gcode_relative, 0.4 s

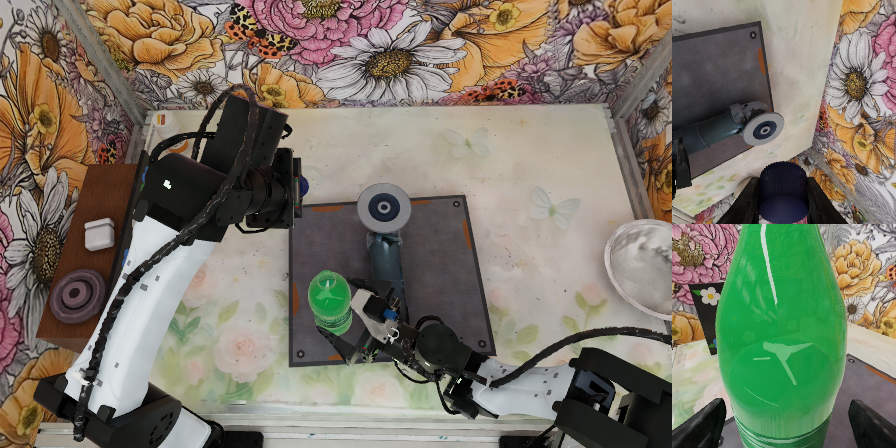R 219 69 161, 51 86 -5, 86 -51 0, 93. L 346 128 332, 52 -26 -82, 85 0 53, 32. Camera -2 34 910, 44 5 -89, 2 -100 -5

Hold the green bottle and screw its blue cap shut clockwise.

T1 G91 G1 X1.0 Y2.0 Z-0.4 A-0.2 B-0.1 C0.0 S92.8
T2 G91 G1 X0.0 Y0.0 Z0.0 A0.0 B0.0 C0.0 S0.0
